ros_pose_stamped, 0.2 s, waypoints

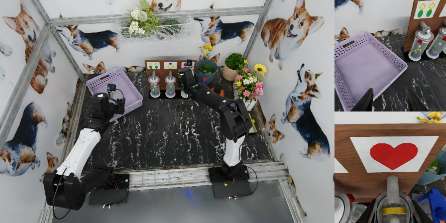R 510 -142 192, 87 -8 -49, -10 -100 0, 46. L 348 225 241, 86 -20 -47, -23 -97 0, 46. Camera -197 1 977, 52 -1 -85, -6 -100 -2
right_pose: {position: {x: 0.5102, y: -0.1425, z: 0.1923}, orientation: {x: 0.863, y: -0.043, z: 0.504, w: 0.022}}
right_gripper: {position: 0.0460}
left_pose: {position: {x: 0.3482, y: 0.2248, z: 0.2410}, orientation: {x: 0.852, y: -0.099, z: 0.510, w: 0.060}}
left_gripper: {position: 0.0458}

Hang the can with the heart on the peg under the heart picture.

right_pose: {position: {x: 0.4924, y: -0.1406, z: 0.1981}, orientation: {x: 0.866, y: -0.040, z: 0.497, w: 0.027}}
right_gripper: {position: 0.0466}
left_pose: {position: {x: 0.3483, y: 0.2247, z: 0.2412}, orientation: {x: 0.852, y: -0.099, z: 0.510, w: 0.061}}
left_gripper: {position: 0.0470}
